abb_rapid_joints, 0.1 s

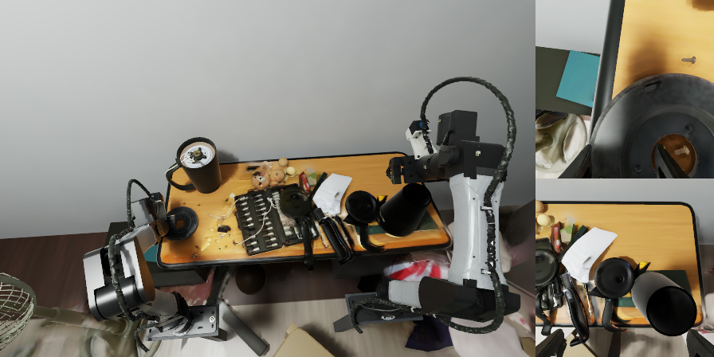R joints -13 77 98 -83 -7 -12, 280 -345 311, 48 1 -88, 1 -100 -1, 93. L joints 17 88 34 -5 6 9, 316 382 15, 51 6 -86, 12 -99 0, 49. Camera -103 29 923, 54 -1 -84, -7 -100 -3
T_ROB_R: MoveAbsJ [-13.2,77.4,98.1,-82.8,-6.7,-12.2], vmax, fine, tool0;
T_ROB_R: g_MoveTo 93.2;
T_ROB_L: MoveAbsJ [17.5,88.2,33.7,-4.8,5.6,8.8], vmax, fine, tool0;
T_ROB_L: g_MoveTo 49.3;

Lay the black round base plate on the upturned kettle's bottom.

T_ROB_L: MoveAbsJ [17.2,81.3,39.3,-17.7,5.0,8.8], vmax, fine, tool0;
T_ROB_L: g_MoveTo 6.5;
